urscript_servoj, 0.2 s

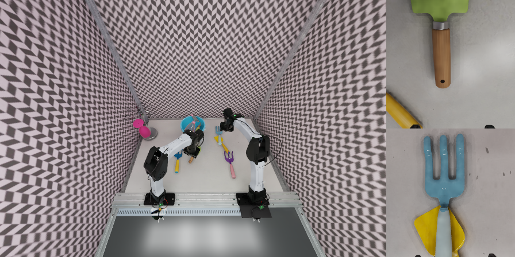R joints 15 123 114 -59 4 20, 495 -185 130, 37 3 -93, -8 -99 -7, 50. L joints -39 105 87 -73 0 -12, 263 90 113, -2 0 -100, -46 -89 0, 50. Camera -113 67 888, 64 1 -77, 0 -100 -2
servoj([0.2559, 2.1543, 1.9970, -1.0242, 0.0684, 0.3434]) # right
rq_move(117) # right
servoj([-0.6828, 1.8270, 1.5239, -1.2655, -0.0065, -0.2168]) # left
rq_move(118) # left

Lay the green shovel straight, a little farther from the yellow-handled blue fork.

servoj([0.2652, 2.2899, 2.2128, -1.2676, 0.0280, 0.3644]) # right
servoj([-0.6901, 1.8307, 1.5240, -1.2652, -0.0145, -0.2193]) # left
rq_move(117) # left
